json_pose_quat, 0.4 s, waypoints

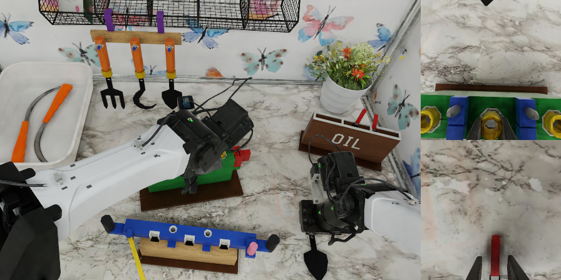R 274 -285 19, 26 -1 -97, -4 -100 -1, 28. L 382 -6 126, 56 11 -82, 18 -98 0, 21. Camera 1 -4 698, 59 -7 -80, -3 -100 6
{"right": {"position": [0.274, -0.285, 0.019], "rotation": [0.000, 0.991, -0.022, 0.129], "gripper": 0.028}, "left": {"position": [0.382, -0.006, 0.126], "rotation": [0.028, -0.950, -0.088, -0.297], "gripper": 0.021}}

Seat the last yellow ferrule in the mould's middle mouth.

{"right": {"position": [0.275, -0.285, 0.015], "rotation": [0.001, 0.992, -0.024, 0.126]}, "left": {"gripper": 0.000}}
